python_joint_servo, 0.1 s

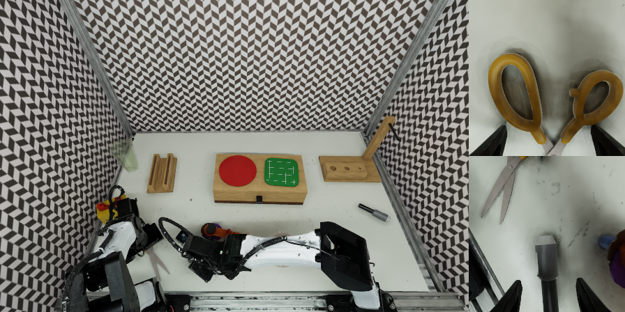R joints 78 117 84 -28 10 16, 125 177 67, 25 44 -86, 87 -50 0, 55. L joints 20 71 30 -38 -3 -18, 185 382 16, 13 9 -99, 62 -78 1, 87. Camera -119 57 879, 63 1 -77, 0 -100 -2
right.servo_j([1.362, 2.043, 1.472, -0.482, 0.169, 0.281])
right.gripper.move(0.055)
left.servo_j([0.351, 1.243, 0.518, -0.666, -0.044, -0.313])
left.gripper.move(0.087)

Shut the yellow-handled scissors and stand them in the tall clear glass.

left.servo_j([0.348, 1.253, 0.525, -0.673, -0.047, -0.315])
left.gripper.move(0.045)
